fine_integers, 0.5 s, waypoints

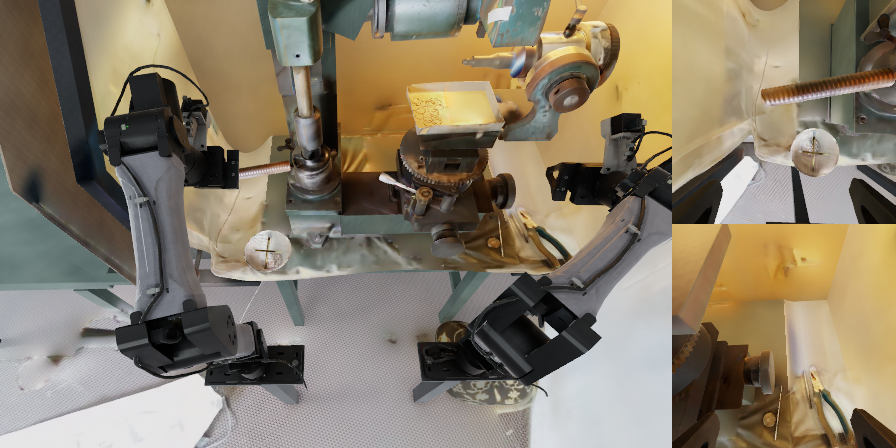R 270 -401 297, 83 0 -56, -3 -100 -4, 92. L 278 280 303, 47 1 -88, 1 -100 -1, 92. Camera -155 38 823, 53 1 -85, -1 -100 -2
27013,-40060,29723,-27550,663,-14623,9200,27794,27975,30305,-30366,-140,-7660,9200

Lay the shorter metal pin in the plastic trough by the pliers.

24416,-35893,28881,-27672,-759,-14301,2788,24703,30462,31099,-29903,-1761,-8439,9200
